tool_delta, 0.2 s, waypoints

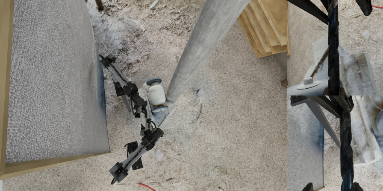R 11 1324 144, -24 68 69, 97 24 10, 45. L 14 1307 240, 46 72 -52, -86 51 -3, 12. Camera 2701, 0 96 27, 100 0 0

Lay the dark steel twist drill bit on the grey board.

R503506509495501499495 L503494499502501499488
